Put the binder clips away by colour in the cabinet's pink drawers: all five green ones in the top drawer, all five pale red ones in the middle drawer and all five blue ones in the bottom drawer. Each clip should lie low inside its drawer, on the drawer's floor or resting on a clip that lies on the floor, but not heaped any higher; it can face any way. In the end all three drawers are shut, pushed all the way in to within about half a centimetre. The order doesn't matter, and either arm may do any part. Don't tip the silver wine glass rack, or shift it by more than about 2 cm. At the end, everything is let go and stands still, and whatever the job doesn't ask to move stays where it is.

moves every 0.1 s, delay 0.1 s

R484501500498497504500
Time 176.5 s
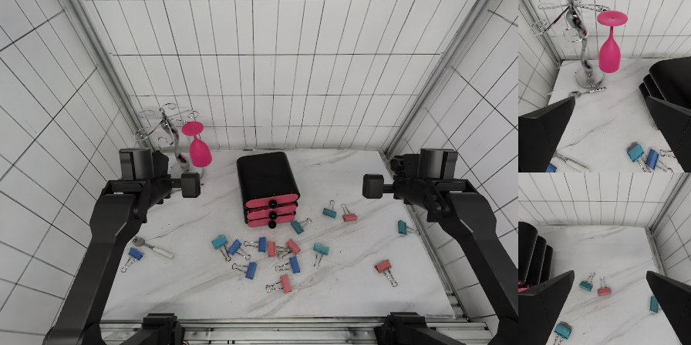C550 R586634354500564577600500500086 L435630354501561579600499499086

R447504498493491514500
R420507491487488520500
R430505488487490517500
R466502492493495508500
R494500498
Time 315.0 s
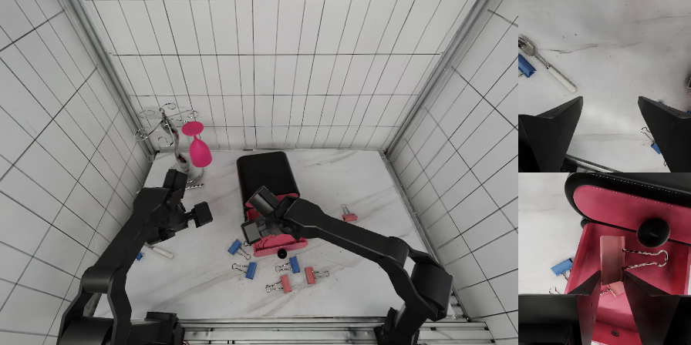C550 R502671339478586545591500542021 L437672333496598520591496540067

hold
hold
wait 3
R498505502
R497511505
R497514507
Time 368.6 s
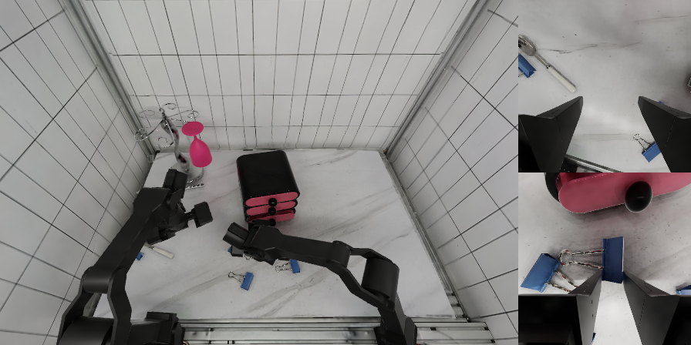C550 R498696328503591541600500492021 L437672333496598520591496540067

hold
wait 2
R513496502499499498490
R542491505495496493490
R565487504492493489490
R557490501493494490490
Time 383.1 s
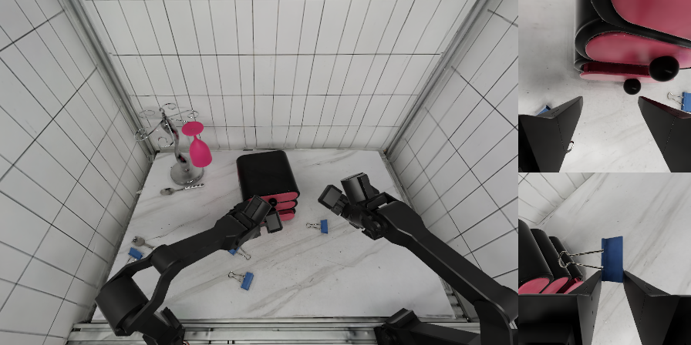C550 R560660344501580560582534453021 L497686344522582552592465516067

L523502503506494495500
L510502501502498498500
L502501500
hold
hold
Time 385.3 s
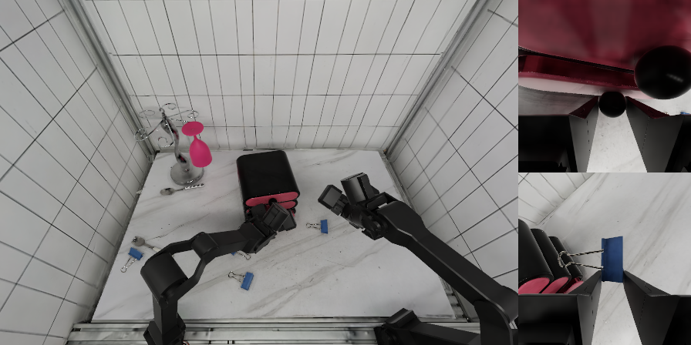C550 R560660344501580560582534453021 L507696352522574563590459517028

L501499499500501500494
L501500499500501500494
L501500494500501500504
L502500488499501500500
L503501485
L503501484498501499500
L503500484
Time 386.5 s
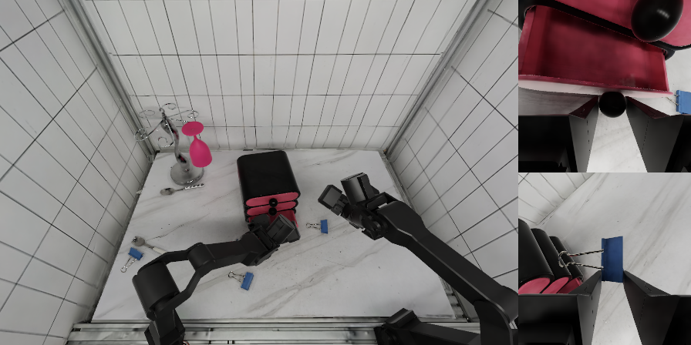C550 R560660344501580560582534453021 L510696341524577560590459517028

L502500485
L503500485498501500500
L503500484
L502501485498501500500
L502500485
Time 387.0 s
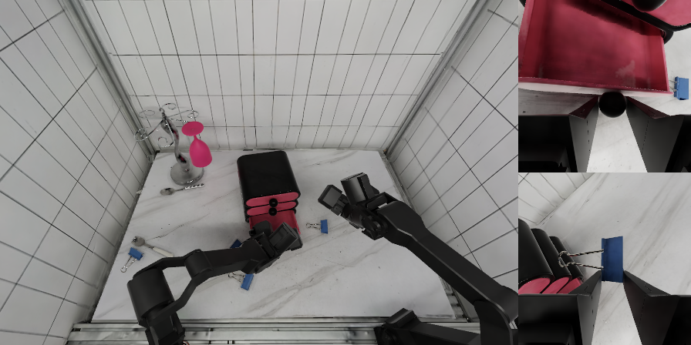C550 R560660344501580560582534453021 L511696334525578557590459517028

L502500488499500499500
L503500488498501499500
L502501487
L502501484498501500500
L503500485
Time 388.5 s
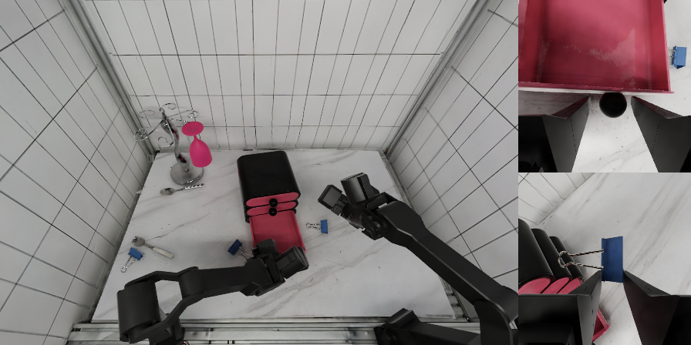C550 R560660345501580560582534453021 L514696318527581552590459517047

hold
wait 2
L500499497
L501497493
L500492494500500500524
L500488496500500500524
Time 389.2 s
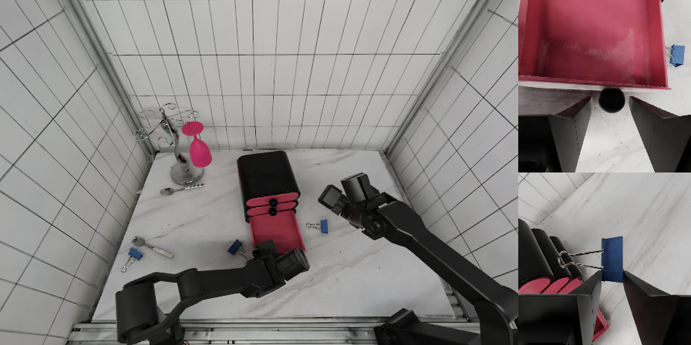C550 R560660345501580560582534453021 L514695316527581552590459516050

L500485498500500500512
L500485498
L500485498
L500489498
L499489499
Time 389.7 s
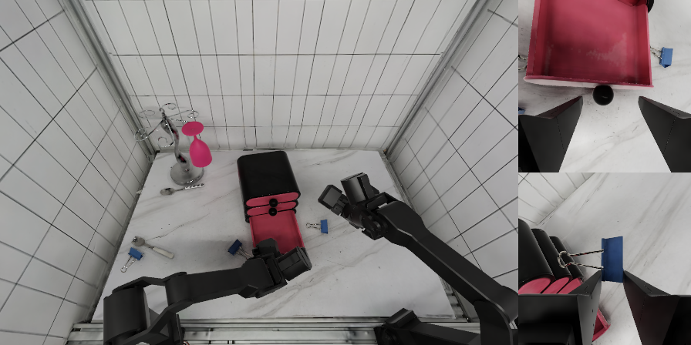C550 R560660345501580560582534453021 L514688315528581552590459516067

L497488501
L496486502
L496485503
L495485502
L496485502
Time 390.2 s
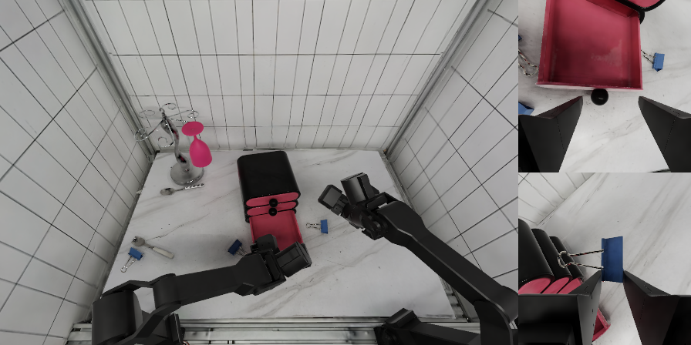C550 R560660345501580560582534453021 L513682316527581552590459517067

L496486502
L498491501
L499497501
hold
hold
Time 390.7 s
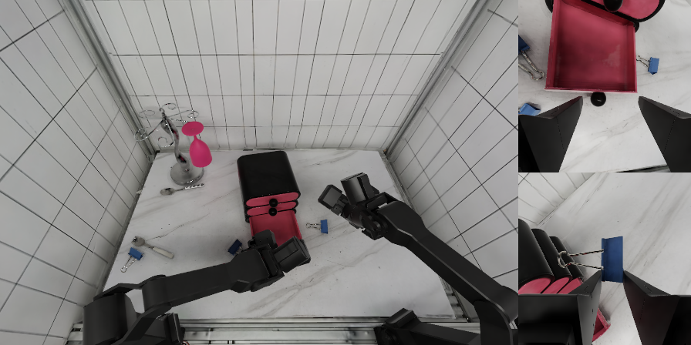C550 R560660345501580560582534453021 L512677316527581552590459517067

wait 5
L497501503500498500500
L487502514499493500500
L473504528498487499500
L458506539497481498500
L447506544497476498500
L437507544497472498500
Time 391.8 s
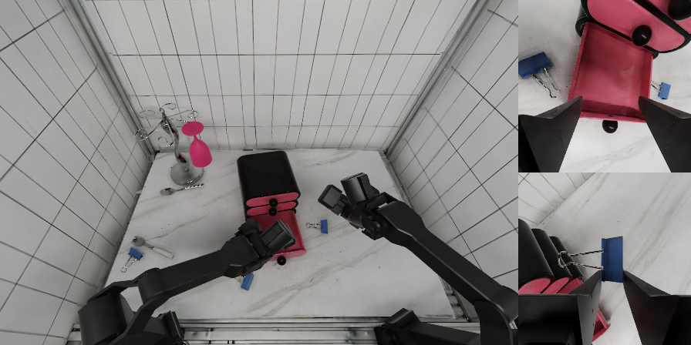C550 R560660345501580560582534453021 L499679328518582554584458535067

L429508541497470497500
L425509535497470497500
L426507527498472496500
L432507518498474497500
L441506511499477497500
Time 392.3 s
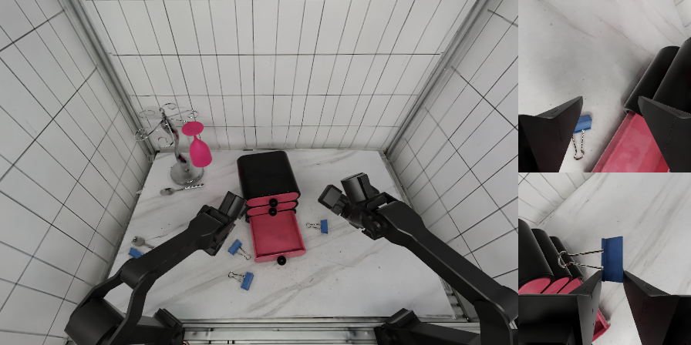C550 R560660345501580560582534453021 L464682345494584554553457573067

L455505506499483498500
L472503502499490499500
L489501500500496499500
L498500499
hold
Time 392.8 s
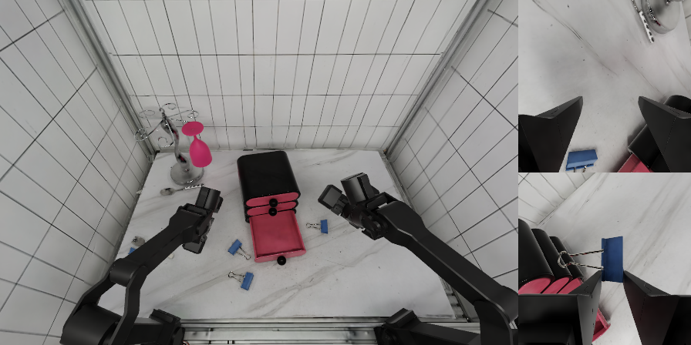C550 R560660345501580560582534453021 L448684347485585551536456583067

hold
hold
R492503501499496498490
R471510503498485495490
R447517503497471491490
R431524500496463489490
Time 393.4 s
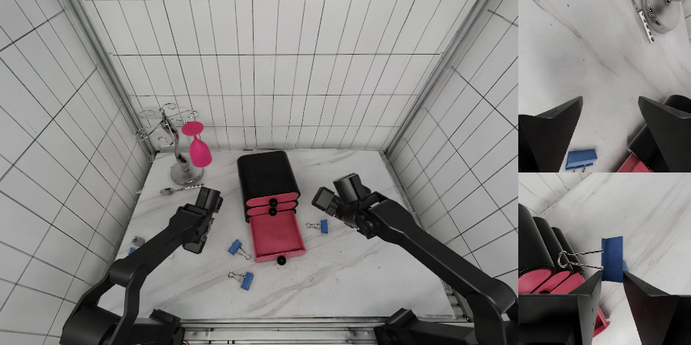C550 R553662345497581558589529464021 L448684347486585551535456583067

R427527494497461489490
R436526490498466490490
R458517491499477493490
R483506497500490497490
R497501500
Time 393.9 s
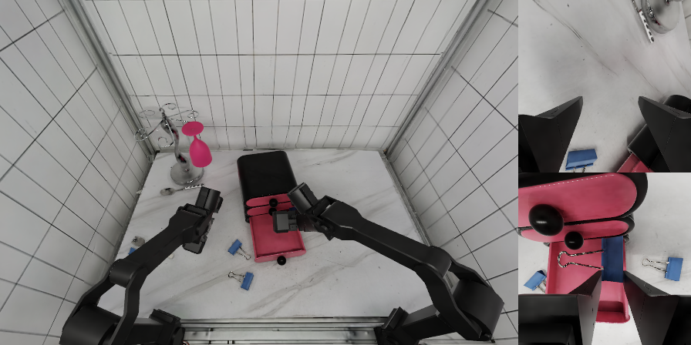C550 R525674342481586548598513515021 L448684347486585551536456583067

hold
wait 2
R497506500
R494510500
R494514500
R494514500
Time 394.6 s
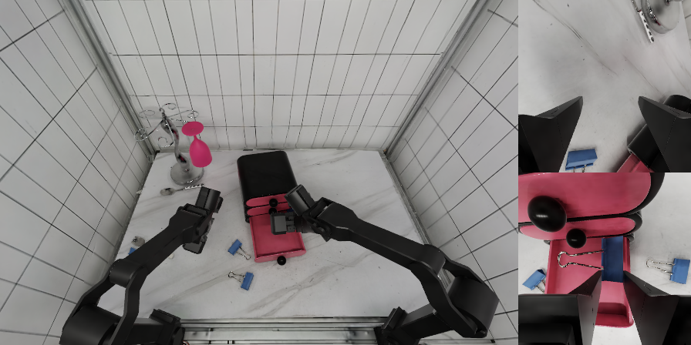C550 R523676342480586548598513516021 L448684347486585551536456583067

R494514500
R493513500
R493514500
R493514500
R496509500
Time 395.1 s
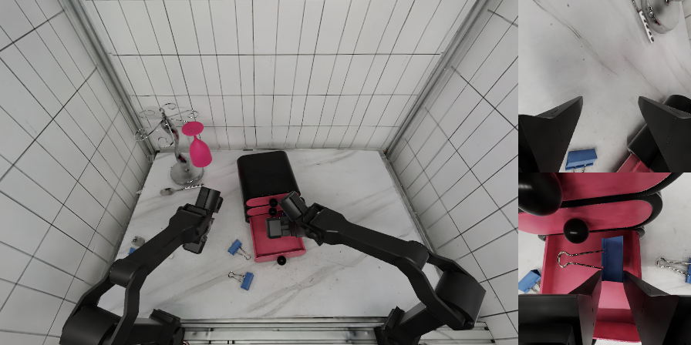C550 R520683342480586548598513516021 L448684347486585551536456583067

R497508503
R497511506
R498514507
R498513507
R497512507
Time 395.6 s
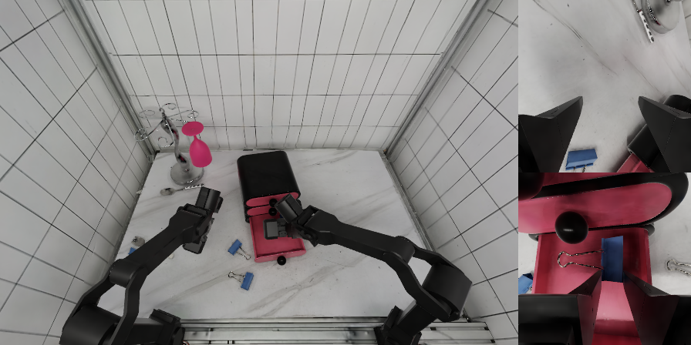C550 R519689344481586548598513516021 L448684347486585551536456583067

R497513508
R496512508
R496513508
R498508505
R498506503
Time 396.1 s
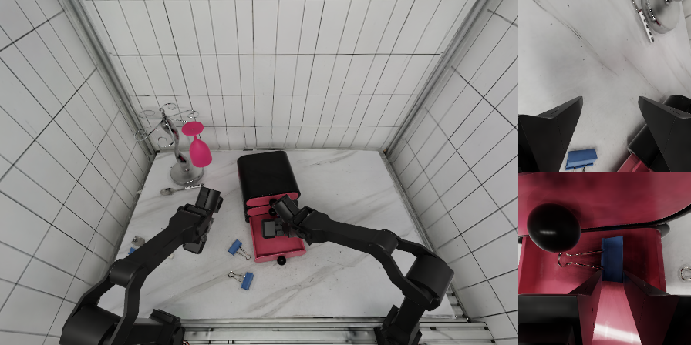C550 R517695347481586548598513516021 L448684347486585551536456583067

R499504504
R499503502500500500514
R499501501500499500513
R499499501500499500510
R499498501
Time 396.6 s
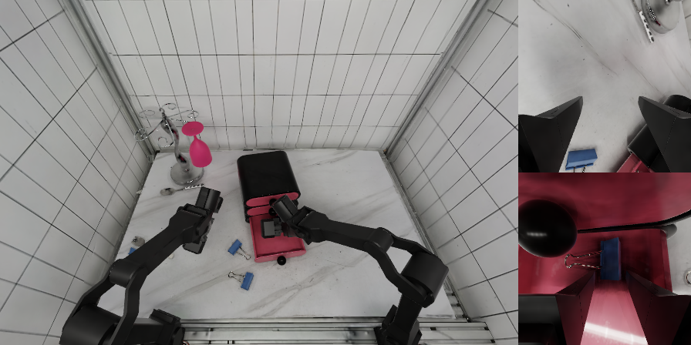C550 R517697348480586548598514516034 L448684347486585551536456583067

R501494497
R503490493
R504487493
R503487492
R503488492
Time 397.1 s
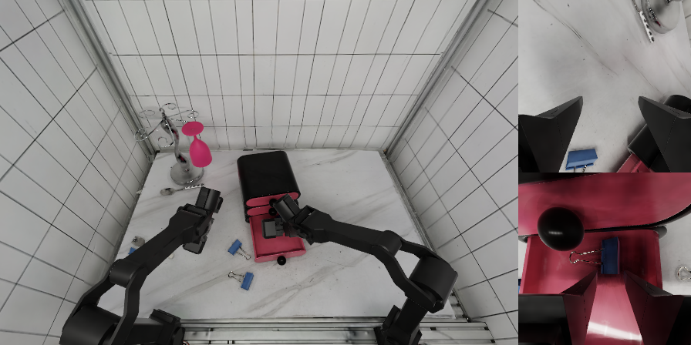C550 R518692346480586548598513517031 L448684347486585551536456583067

R504489492
R503489493
R504489493500501500536
R504488493500501500536
R502490495500500500522
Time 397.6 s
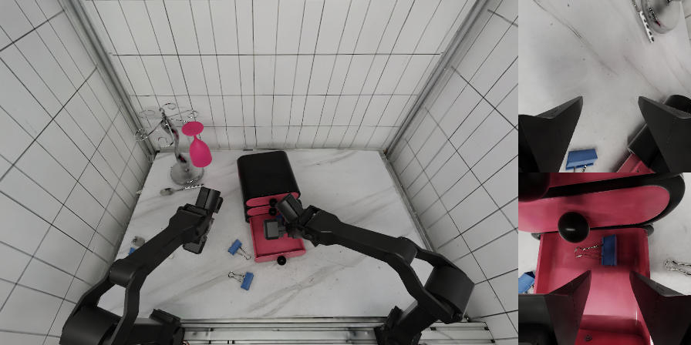C550 R519686343480586548598514516056 L448684347486585551536456583067

R501496498
hold
hold
hold
R494500496500496499500
R479499484499486494500
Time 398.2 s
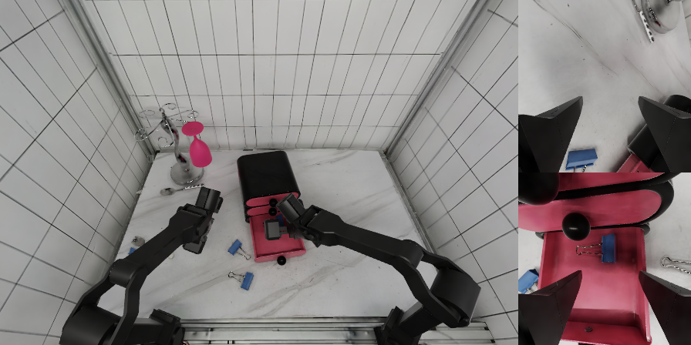C550 R519685342480586548598513517068 L448684347486585551536456583067

R460499466497472488500
R448496450496461484500
R446496438496455481500
R450495431496454481500
R460497432497456483500
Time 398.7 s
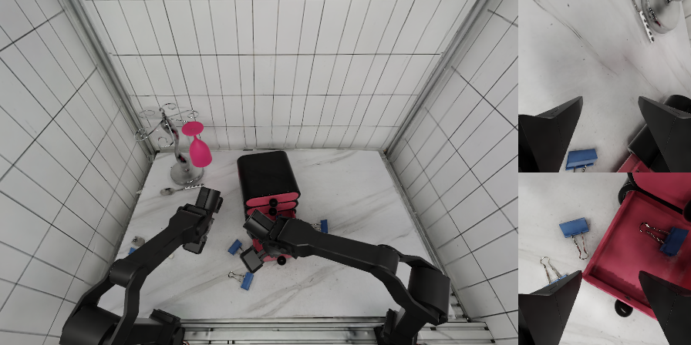C550 R498683320479593530573495568068 L448684347486585551536456583067

R473497443498465487500
R485497464499478492500
R495499486499491496500
R499501498
hold
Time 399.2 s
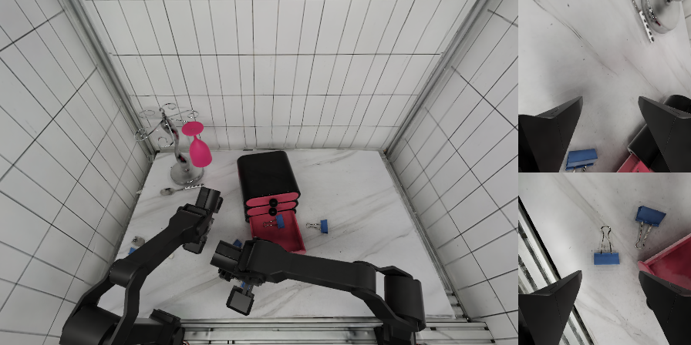C550 R488682301483597518537489592068 L448684347486585551535456583067

hold
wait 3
R500506500
R500512501
R500515501
R499515501
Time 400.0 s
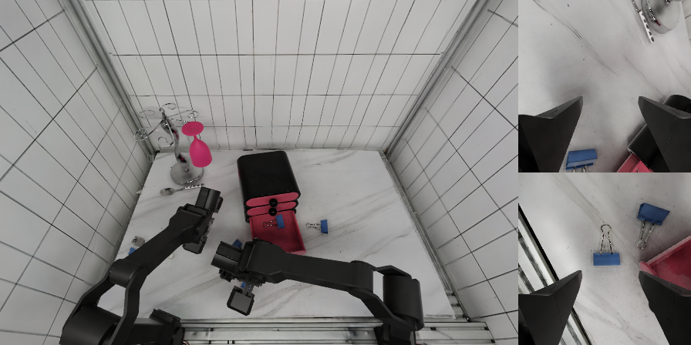C550 R488685301484597518537489592068 L448684347486585551535456583067

R499511501
R500512500
R500513500
R500516500
R500516500
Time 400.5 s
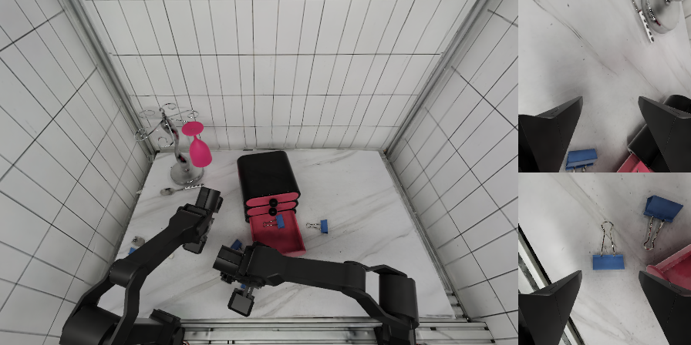C550 R488691301484597518537489592068 L448684347486585551535456583067

R499511501
R499512502
R498513502
R498516502
R498511501
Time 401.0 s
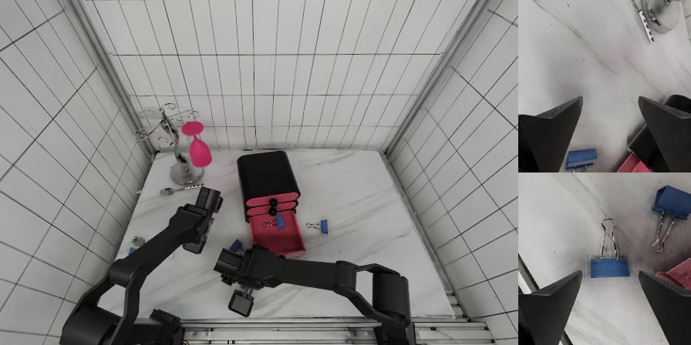C550 R487698302484597518537489592068 L448684347486585551535456583067

R498508502
R499507501
R500505500500501500468
R501503500500501500468
R500501500500500500483
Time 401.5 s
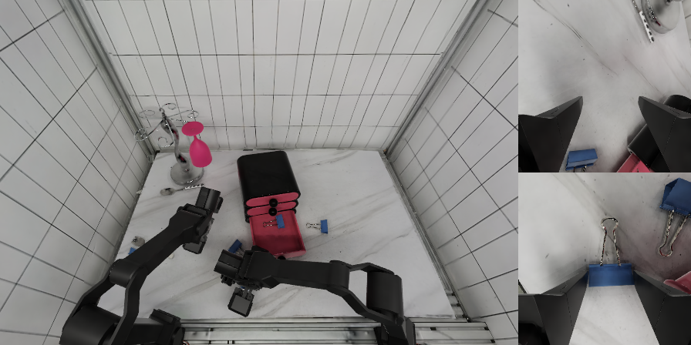C550 R487702302484597518537489592050 L448684347486585551535456583067

R500500500500500500490
R499500500501500500490
R500500500500500500490
R500494500
R500488500
R501484500
R501484500
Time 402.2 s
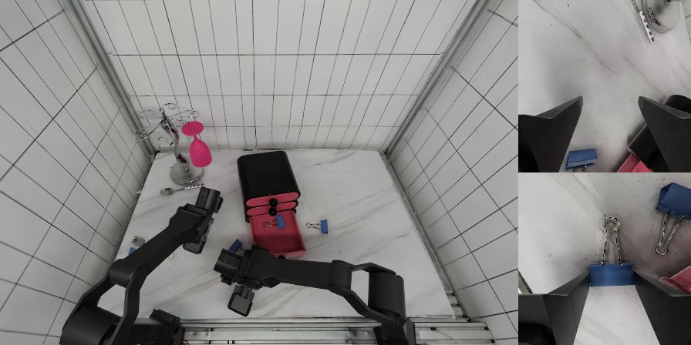C550 R487699302484597518537489592047 L448684347486585551535456583067

R500488500
R500488500
R501487500
R500484500
R500483500
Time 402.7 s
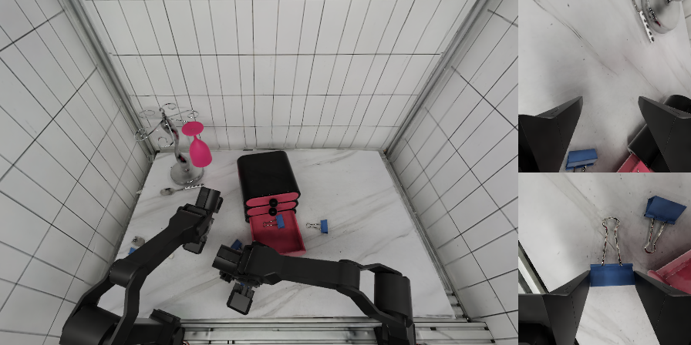C550 R487692302484597518537489592047 L448684347486585551535456583067

R501484500
R500484500
R501487500
R500493500
hold
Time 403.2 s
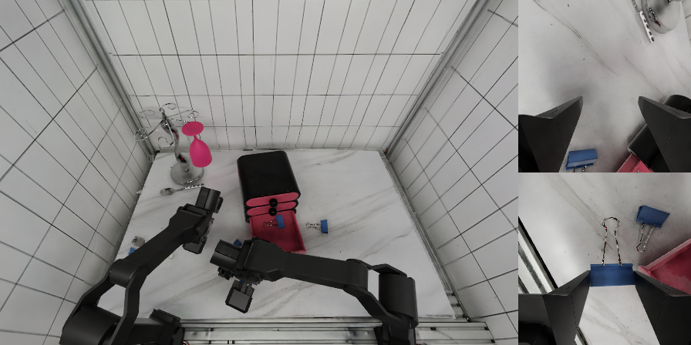C550 R487685302484597518538489592047 L448684347486585551535456583067

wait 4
R502499503500503500490
R507496512498511501490
R514494523496521503490
R519490531495529505490
R523488535494534505490
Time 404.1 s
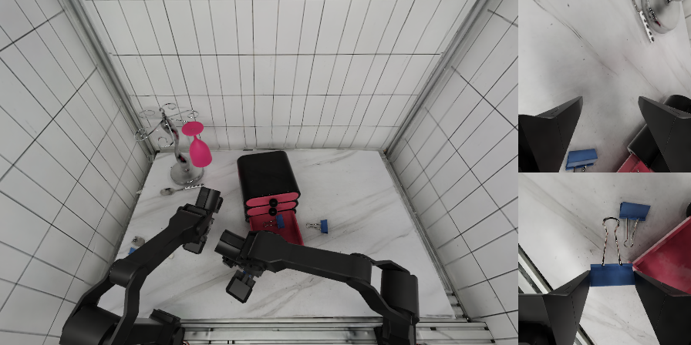C550 R491683308484597518555493583047 L448684347486585551535456583067

R525488535494535505490
R524489531494532505490
R521491524496526504490
R513494514497517503490
R505497506499507502490
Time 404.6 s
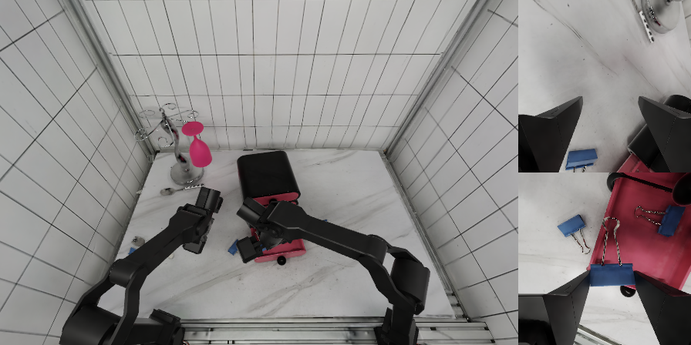C550 R502678323487598518590504544047 L448684347486585551535456583067

hold
hold
hold
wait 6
R502505503
R504510506
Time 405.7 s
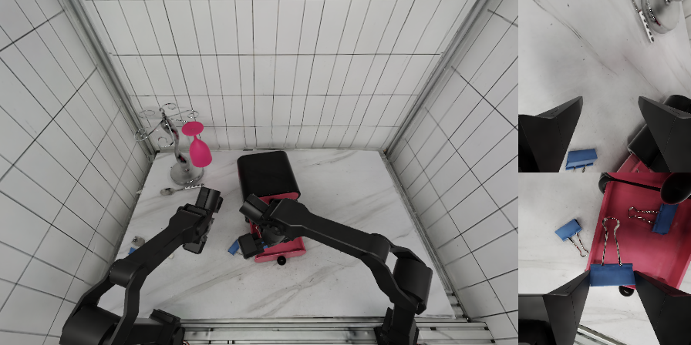C550 R502678324487597518591505541047 L448684347486585551535456583067

R505511508
R506512509
R505512508
R504509506
R501509502
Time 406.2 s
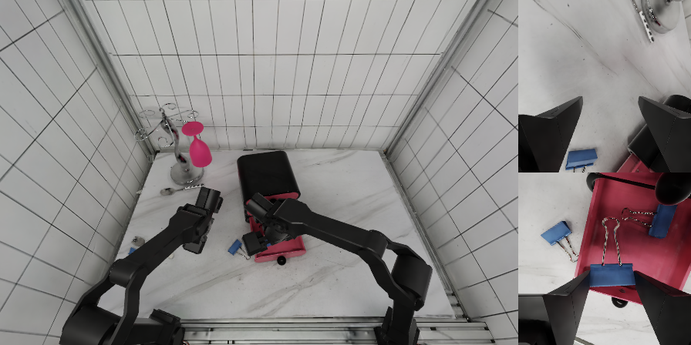C550 R505683328487597518591505541047 L448684347486585551535456583067

R500512501
R500516501
R500515501
R500515500
R499514500
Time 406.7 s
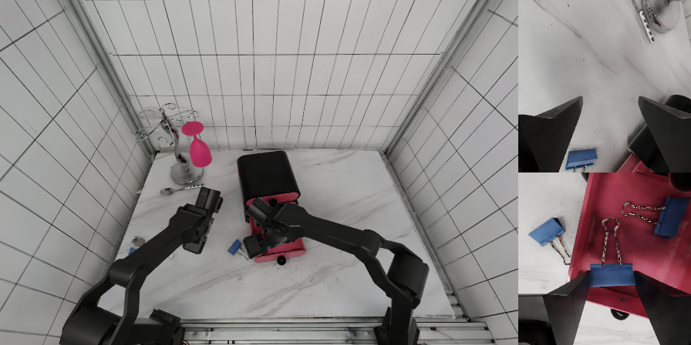C550 R505690328486597518591505541047 L448684347486585551535456583067

R499515501
R499512500
R500509500
R500504500500499500514
R500501501500499500511
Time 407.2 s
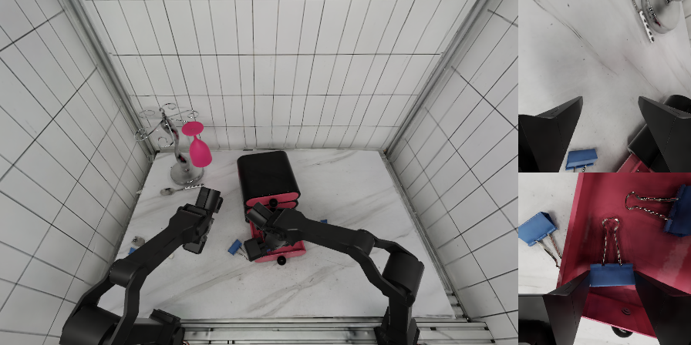C550 R505695328486597518591505541048 L448684347486585551535456583067

R500499500500500500508
hold
R499493500
R500488500
R500484500
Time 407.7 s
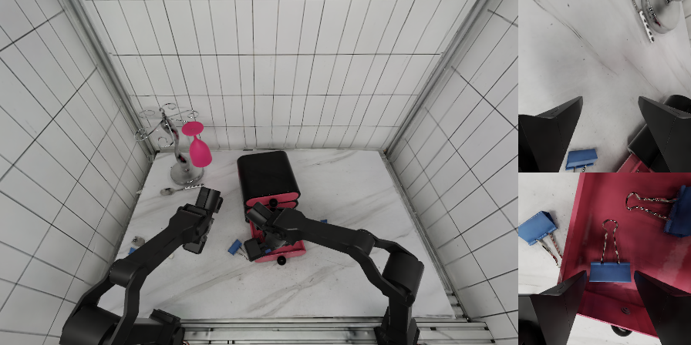C550 R505694328486598518591505542057 L448684347486585551535456583067

R500485500
R501485500
R501486501
R501486500500500500486
R500485500500500500486
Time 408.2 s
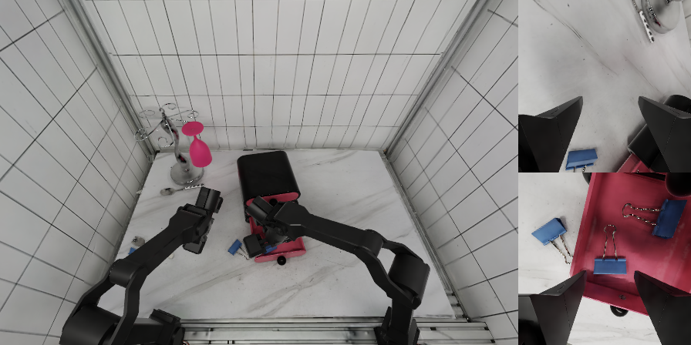C550 R505687328486598518591505542052 L448684347486585551535456583067

R500490500
R500496500500500500507
hold
hold
hold
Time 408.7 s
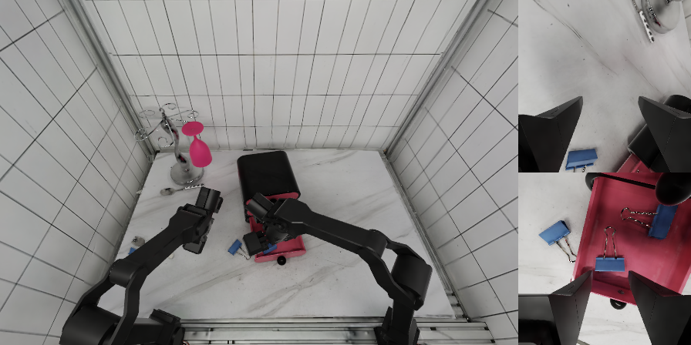C550 R505684328486597518591505542042 L448684347486585551535456583067

hold
R506501505500502500500
R524502516501508500500
R549505528501516498500
R570507533500522498500
R582509531500525497500
R585509523500525497500
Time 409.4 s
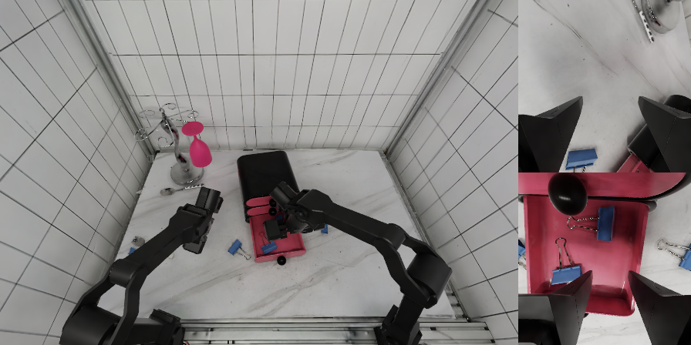C550 R526686338493598520598503520042 L448684347486585551535456583067

R578509514500523497500
R563508506500519498500
R539505501500512499500
R515502500500505500500
R503501500
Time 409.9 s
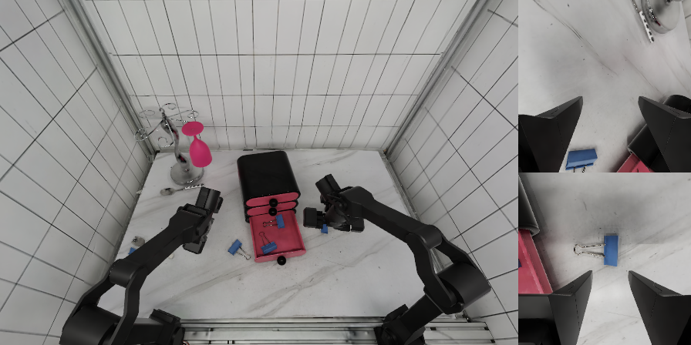C550 R556689344503598521599500488042 L448684347486585551535456583068

hold
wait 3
R500506500
R500512500
R500515500
R500515500
